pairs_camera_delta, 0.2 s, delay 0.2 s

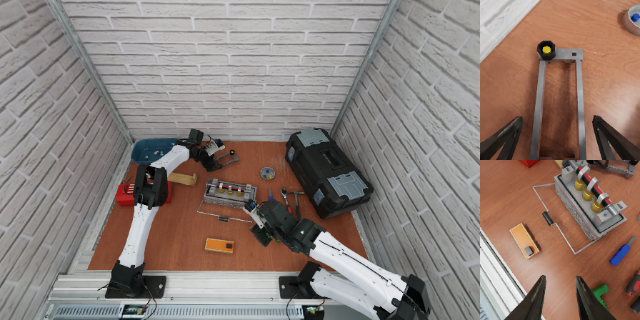R 56 240 760, -46 18 87, 67 -57 47, 39. L -125 6 1091, 54 25 80, 49 69 -54, 84. Camera 886, 1 -64 -77

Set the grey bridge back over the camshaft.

R: position x=+0 y=+0 z=+0 rotation rx=+0.0 ry=+0.0 rz=+0.0 grip=+1 | L: position x=+0 y=+10 z=+8 rotation rx=-1.2 ry=-0.8 rz=+0.6 grip=+1
